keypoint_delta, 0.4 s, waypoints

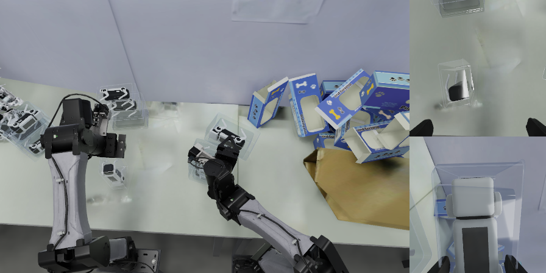R 71 709 432, 21 17 96, 18 -97 14, 54. L -301 660 399, 1 89 46, 100 1 -4, 91. Camera 960, -1 84 55, 100 1 0

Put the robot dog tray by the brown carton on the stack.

R467497452494415517475493495 L500500500505500500496500500
